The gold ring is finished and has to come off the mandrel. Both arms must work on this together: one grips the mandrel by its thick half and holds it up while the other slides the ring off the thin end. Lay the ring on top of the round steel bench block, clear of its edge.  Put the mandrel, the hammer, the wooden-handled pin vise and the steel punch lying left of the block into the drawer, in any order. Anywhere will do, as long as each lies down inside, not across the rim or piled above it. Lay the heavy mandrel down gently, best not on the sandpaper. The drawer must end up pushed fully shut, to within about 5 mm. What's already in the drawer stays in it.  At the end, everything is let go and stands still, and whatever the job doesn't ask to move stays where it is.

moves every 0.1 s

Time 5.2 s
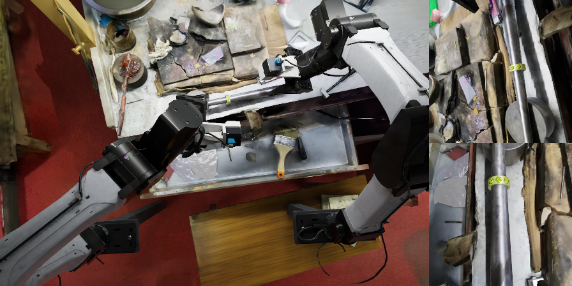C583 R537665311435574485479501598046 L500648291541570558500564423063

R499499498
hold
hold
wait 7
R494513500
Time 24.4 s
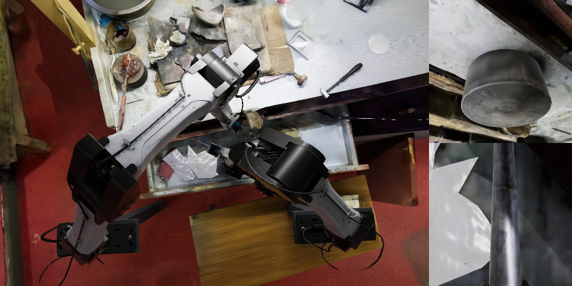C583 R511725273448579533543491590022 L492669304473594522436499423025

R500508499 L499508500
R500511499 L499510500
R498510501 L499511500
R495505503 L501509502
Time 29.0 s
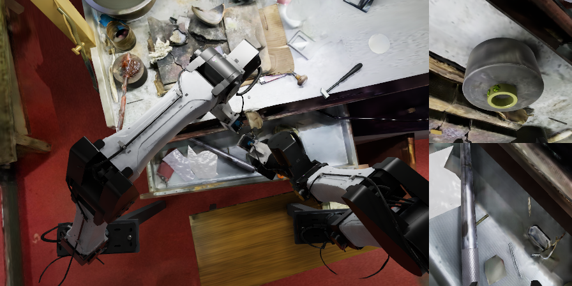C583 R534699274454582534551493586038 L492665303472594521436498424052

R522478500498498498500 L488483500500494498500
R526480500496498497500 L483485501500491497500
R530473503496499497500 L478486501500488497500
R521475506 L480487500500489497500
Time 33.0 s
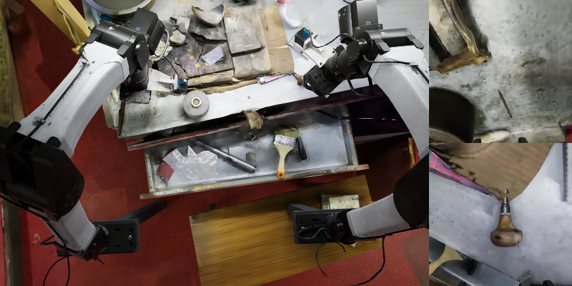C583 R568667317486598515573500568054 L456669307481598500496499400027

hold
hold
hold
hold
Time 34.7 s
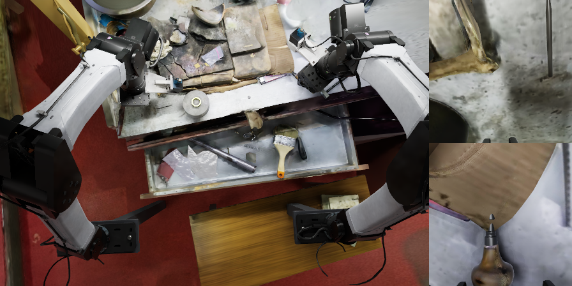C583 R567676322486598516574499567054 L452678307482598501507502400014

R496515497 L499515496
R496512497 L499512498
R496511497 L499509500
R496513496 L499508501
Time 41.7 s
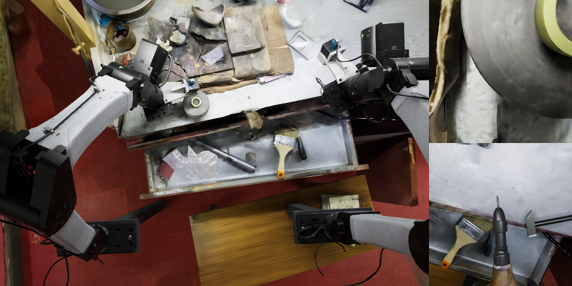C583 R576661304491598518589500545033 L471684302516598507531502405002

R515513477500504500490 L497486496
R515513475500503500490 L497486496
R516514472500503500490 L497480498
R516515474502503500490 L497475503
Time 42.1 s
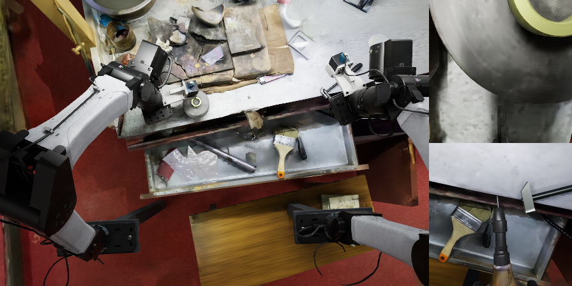C583 R581665296492598517592500540033 L470684299514599501531497405002

R519521468501503500490 L498469506503500499499
R514516475 L499469510505500498499
R513518479501502500490 L501465514507500498499
R514521480503502500490 L501461514508500497499
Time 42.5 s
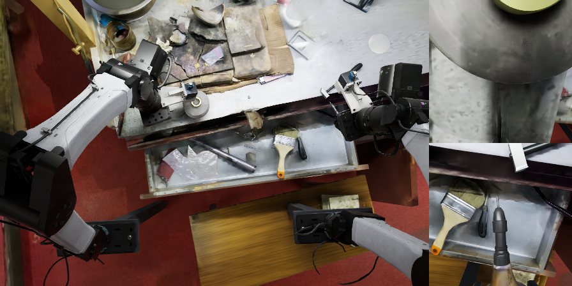C583 R587671288494598517594500535033 L469682296512599497531493405002

R518527473502503501490 L501457514509500497499
R513520479 L501460514509500497499
R511522484502501501490 L504459512509499497499
R511526487503501501490 L506459509508498497499
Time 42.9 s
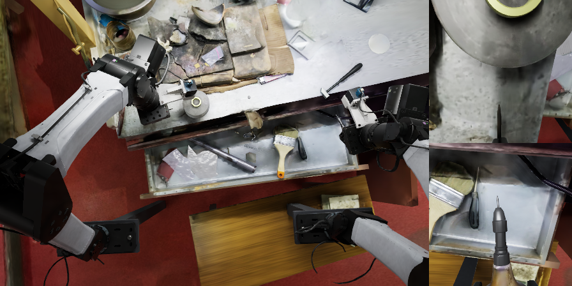C583 R593678281495598517596499529033 L469677296512599497531493405002

R513534481502503501490 L507456507508498497499
R510526486 L506459508509498497499
R507529493503501501490 L510458505509497497499
R508534498503501501490 L512457501508495498499
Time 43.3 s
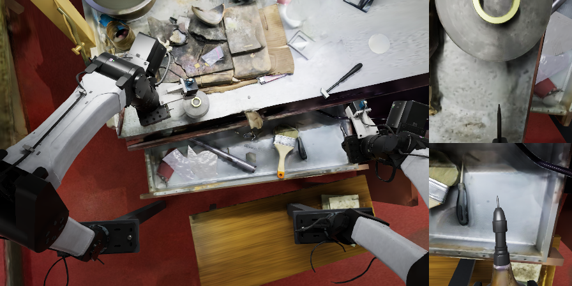C583 R598687276497598518597498524033 L471671294513599498533494406002

R508545494501502502490 L516454499508494498499
R505534495 L512459503509495498499
R504533501503501501490 L509461504509495498499
R506534506505502501490 L506464504508494498499
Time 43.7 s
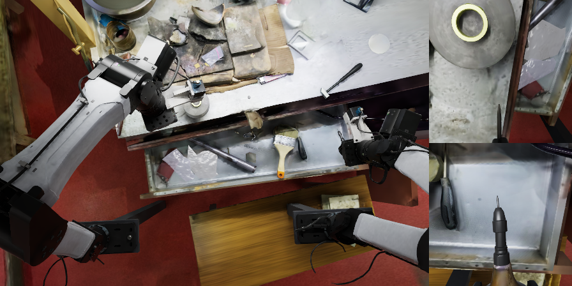C583 R601698275497598517598499520033 L475665291513599498536493407002

R507544503503503501490 L507463504508494498499
R503534500502502501490 L507465506509496498499
R502532503504501501490 L505469509509497498499
R504534505505501500490 L502473511509498498499
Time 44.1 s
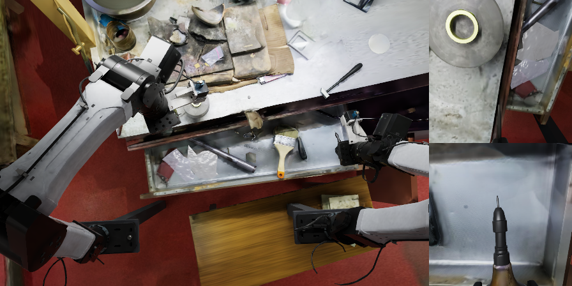C583 R604709275498598517599500516033 L477662289512599497538493408002

R503537501503502501490 L500475513510498498499
R499535499 L500476513510498497499
R499528502504500500490 L501476513510499497499
R499525503504500500490 L502478513509499497499
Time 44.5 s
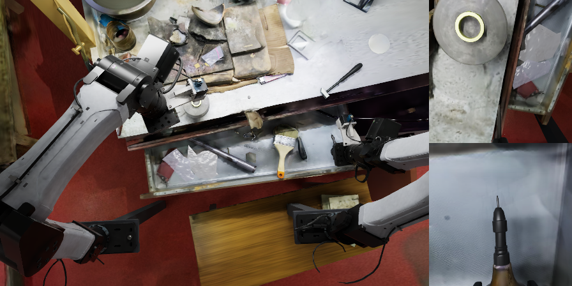C583 R605720275498599517599500514033 L477660290513599500539495408002

R499520503504500501490 L502486510506499498499
R498517502503500501490 L500496506
R497514501 L499502502
R495512498 L500503501
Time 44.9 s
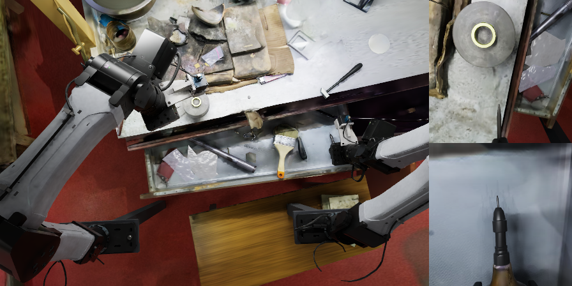C583 R606726276499598520599498513033 L477656292514599506539500408002

R494511496 L501503500
R493511495 L500503500
R493512494 L500503500
R493512493 L500503499
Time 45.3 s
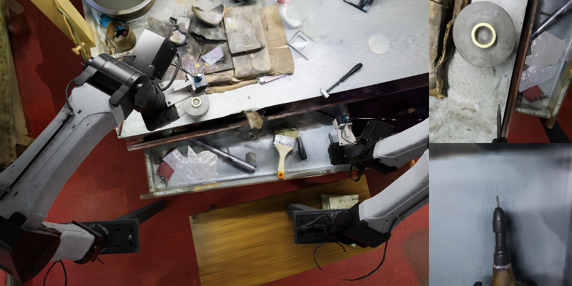C583 R606729277500598520599498513033 L477656292514599506539500408002

R492508493499499503490 L500503499
R492505493499499503490 L500503499
R492503493499499503514 L500503499
R492503492499499503514 L500503499
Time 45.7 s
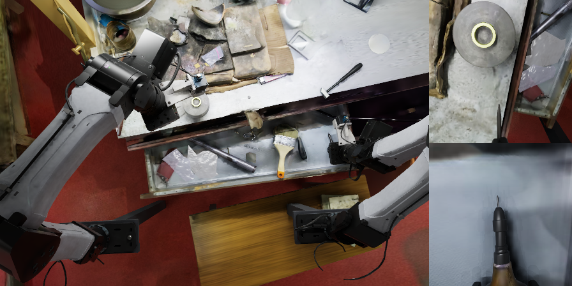C583 R606729277500598521599497513040 L477656292514599506539500408002

R491504491498499503512 L500503499
R491504490498499503500 L500502499
R493503491498499502500 L500502499
R496501494 L500502499
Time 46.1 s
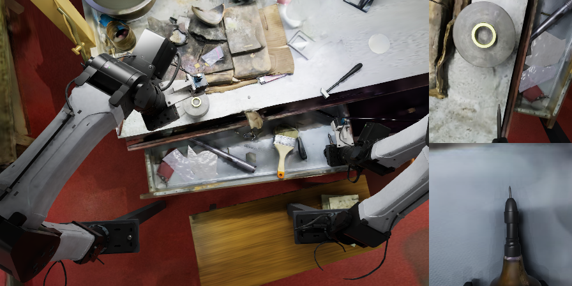C583 R605730275498598520599500513046 L477656292514599506539500408002

R498500498 L499502499
L499502499
L500502499
hold
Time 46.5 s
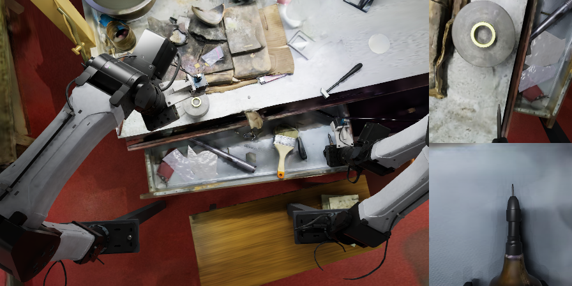C583 R605730275497598520599500513046 L477656292514599505539499408002

hold
hold
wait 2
R501485500 L505506488
R501470500 L510512476
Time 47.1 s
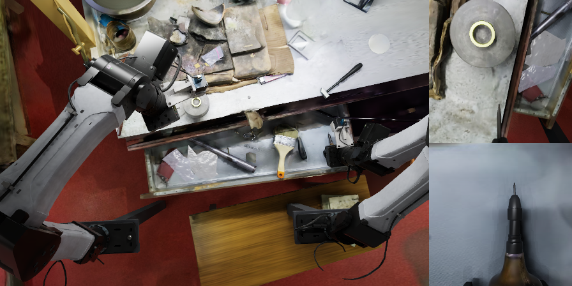C583 R604729275497598519599500514046 L477659290513599504540498408002

R501467502 L510510475
R502461504502504499500 L514504475504500498499
R500461500500508500500 L516501479507499497499
R498457494499511501500 L516506475507499497499
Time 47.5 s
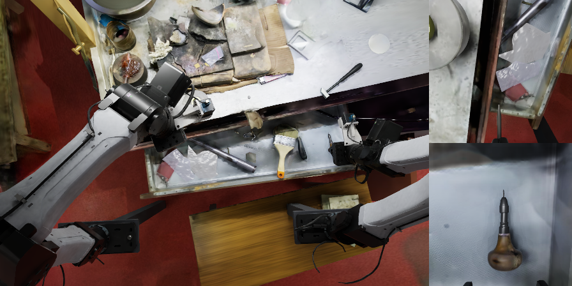C583 R605717277499597524599498511046 L481666279512599501538496408002

R499466495499510501500 L514504482506499497499
R498467494498512501500 L514508485506498497499
R496467490497515501500 L515511486506497497499
R497459491498518500500 L516517481506497497499
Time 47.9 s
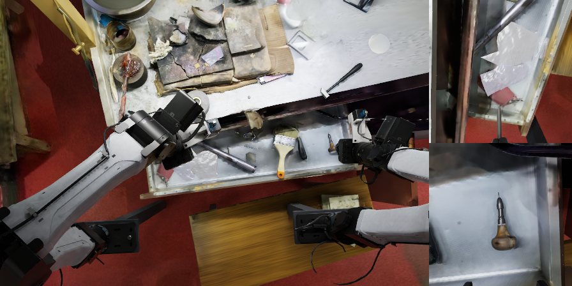C583 R605705277501597526600499501046 L484672270511599501538496408001

R500468493499515499500 L515510487506498497499
R499472496498517499500 L515512492506498496499
R498474499497518500500 L516516496507497496499
R498466507499520499500 L516525492506498496499
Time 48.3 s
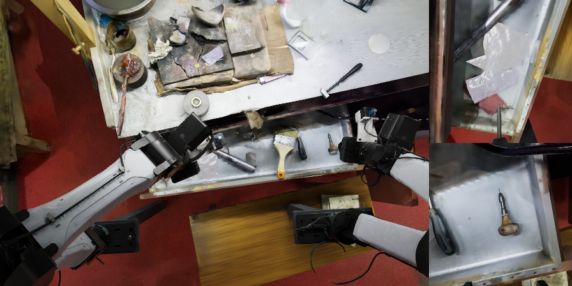C583 R603696276503597525599500488046 L487680263512599502538497408001

R503469511502517497500 L514519494505498497499
R502471515502518497500 L513524499504498497499
R500475516501520497500 L513530505505498497499
R498471522502521497500 L513538504504499498499
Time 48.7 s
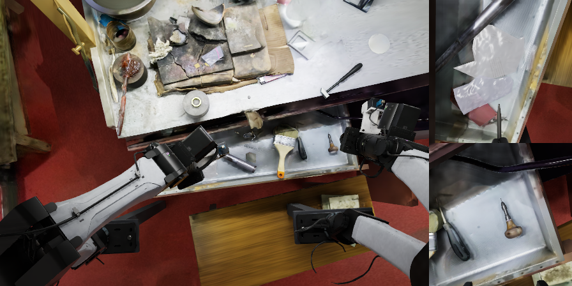C583 R601689281507597525597499475046 L489690260512599503539498408001

R502474521504518496500 L511529503504499498499
R502475523504520496500 L512528507504499497499
R501476525503521496500 L514529510505499496499
R498473532504522495500 L513538510505500497499
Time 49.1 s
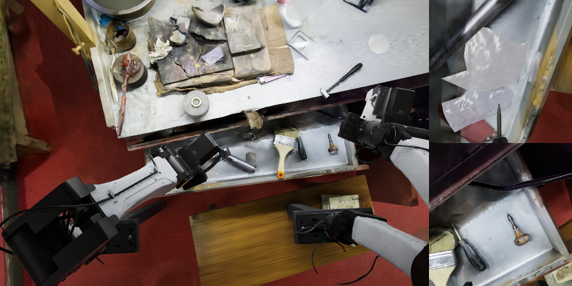C583 R598683288512596526592499462046 L491701260512599503540497408001

R501479526504519496500 L509529507504500498499
R500481525504520496500 L510527507504500498499
R499481528503522495500 L512527509505500497499
R496478535503522495500 L512533508505500497499
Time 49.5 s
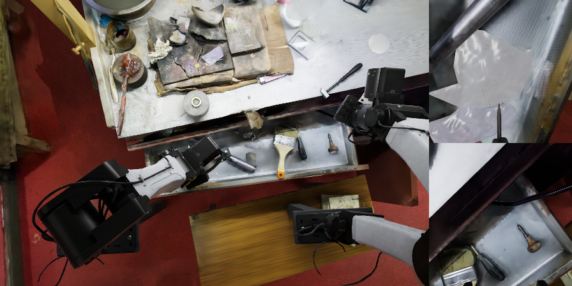C583 R595679297517595525586499448046 L492713259512599502540497408001

R496476541505523495495 L509532507504500497499
R498478536505523495495 L509526508504500497499
R500482529504521495500 L509520509504500497499
R501485522503519495500 L509516509504500497499
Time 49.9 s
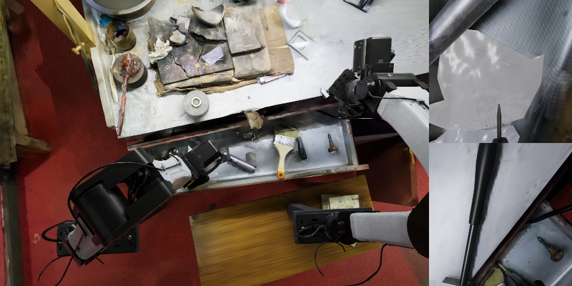C583 R592674310522594526576500435042 L492722259512599502540497408001

R503487515503515495500 L509510509504500498499
R504488513503513494500 L509508509504500498499
R504489512502511494500 L509508509504500498499
R503488514503510495500 L508508508504500498499
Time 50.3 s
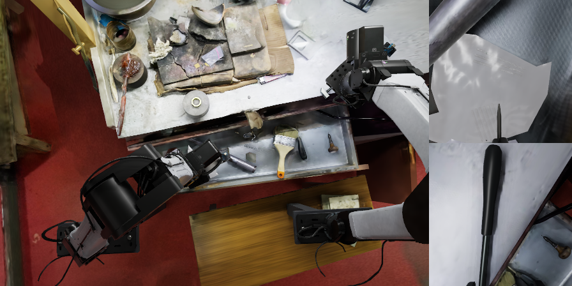C583 R591674313525594524570500428042 L492726259513599503540498408001

R503488514503509495500 L507508507503500498499
R504488512503508495500 L507506507503500498499
R504489512503507495500 L507506507503500499499
R504489511503507495500 L507506507503500499499
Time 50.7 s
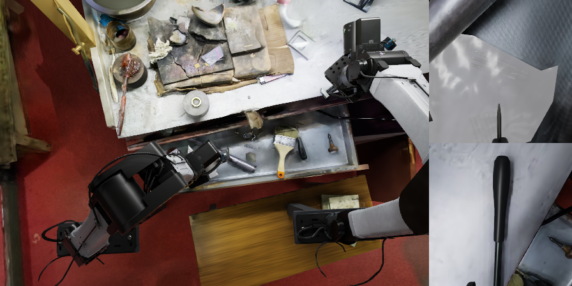C583 R590672316526594523566500425042 L492729259513599503540498408001

R504489510503506495500 L507505507503500499499
R504490508502505495500 L506503506503500499499
R505490506502504495500 L506501506503500499499
R505491505502504495500 L506499506503500499514
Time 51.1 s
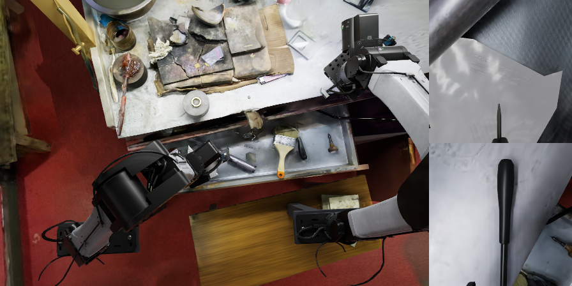C583 R589672317527594523564500423042 L493730260514599504540498408003

R506491504502503495500 L505499506503501499513
R506491505502503495500 L505499505502501500510
R505491506503503495500 L504499505
R505492505503503495500 L504500504
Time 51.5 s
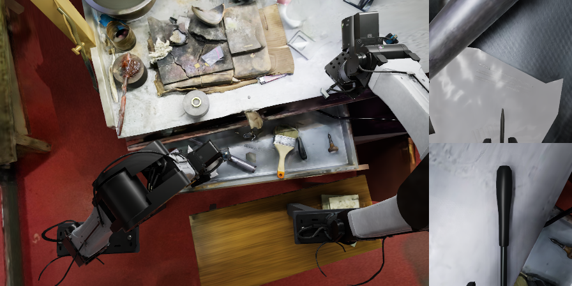C583 R590671318530593523563500422042 L494730261515599505540499408013

R503495502502502497500
R503498501
R502498501
hold
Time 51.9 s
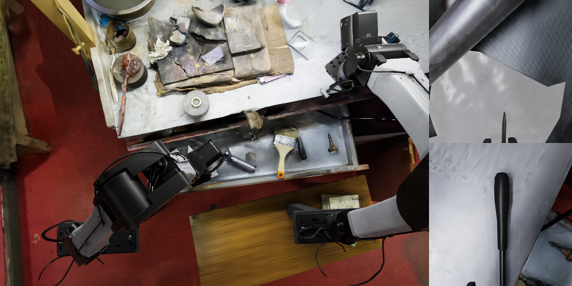C583 R591670318532592524562499421042 L494730261514599506540499408013

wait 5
R506512504
R512523507500499500500
R513533509499498500491
R514539508498498500491
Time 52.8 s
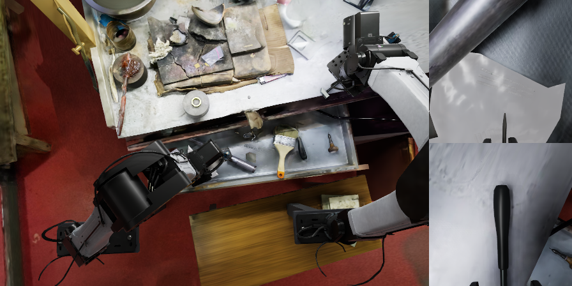C583 R594675321533591524561499420035 L494730261514599506540500408013

R508532504499497500495
R503522503500497501500
R500514502500497501500
R500511502
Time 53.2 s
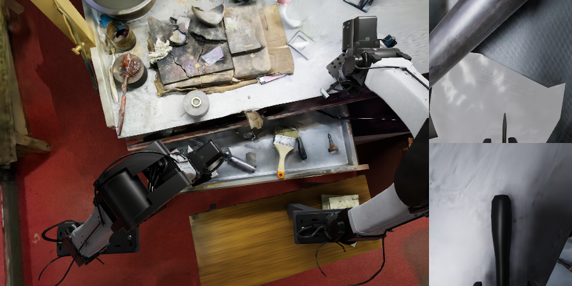C583 R596680322533591524561499421033 L494730261514599506539500408013

R499512499499498501500
R500511498
R499510497498498502500
R499510496498498502500
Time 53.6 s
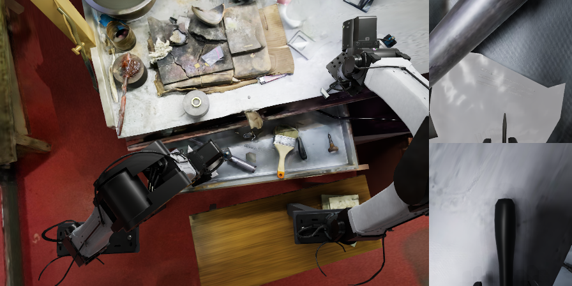C583 R596680323533591525561499421033 L494730261514599506539500408013

R499510496498498501488
R498510496498498502488
R498509496498498502494
R498507496
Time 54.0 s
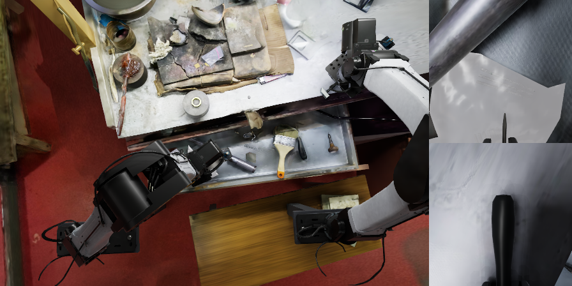C583 R596682322532592524562499422021 L494730261514599506539500408013

R499503498
hold
R499501500500500500479
R499501500500500500479
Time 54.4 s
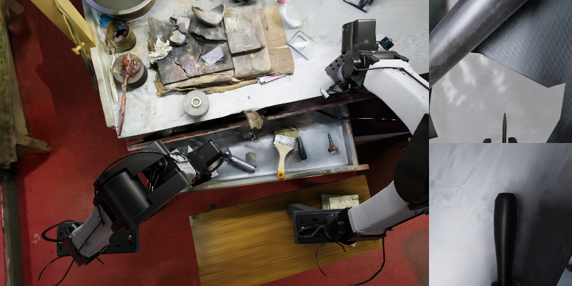C583 R596683322532592524563499422010 L494730261514599506539500408013

R500501499499500500491
R500501499499500500491
R500501499499500500491
R497491495
R494481491
R496468480
R498457468
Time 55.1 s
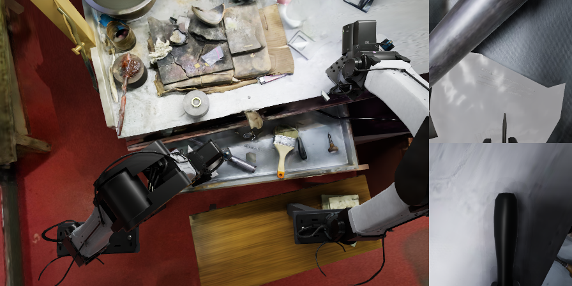C583 R596681318532592521563496422010 L494730261514599506539500408013

R500447461
R502445460504501500491
R502455465503501500491
R503466469
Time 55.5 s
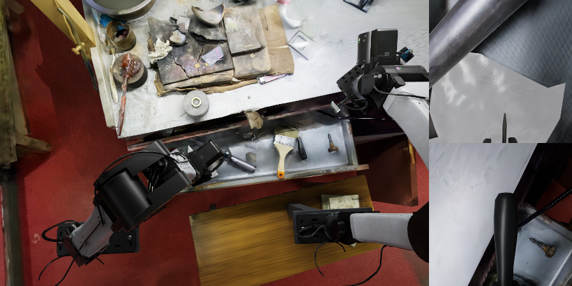C583 R596667307532592524563498422010 L494730261514599506539500408013

R502479480
R501486488
R500489495
R500489498
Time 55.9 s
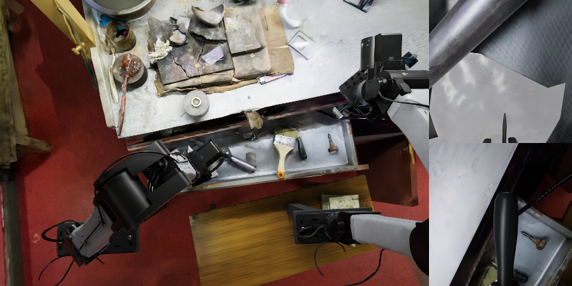C583 R596665304532592522563497422010 L494730261514599506539500408013

R500489499503500500491
R500489500504500500491
R500490500503500500491
R500492500
R500496501
